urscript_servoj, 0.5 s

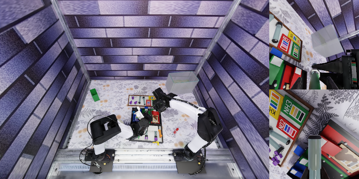R joints 33 96 71 -46 3 94, 317 -108 108, 31 14 -94, -83 -46 -33, 16. L joints -66 103 37 52 -42 -69, 273 -42 132, 90 -40 -16, -8 -52 85, 37. Camera -143 68 886, 65 0 -76, 0 -100 0
servoj([0.5847, 1.6689, 1.2383, -0.8040, 0.0444, 1.6402]) # right
rq_move(211) # right
servoj([-1.1577, 1.7982, 0.6391, 0.9076, -0.7294, -1.2095]) # left
rq_move(154) # left

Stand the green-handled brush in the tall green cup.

servoj([0.5847, 1.6689, 1.2383, -0.8070, 0.0469, 1.6403]) # right
rq_move(255) # right
servoj([-1.1547, 1.7986, 0.6373, 0.9154, -0.7146, -1.2052]) # left
rq_move(207) # left
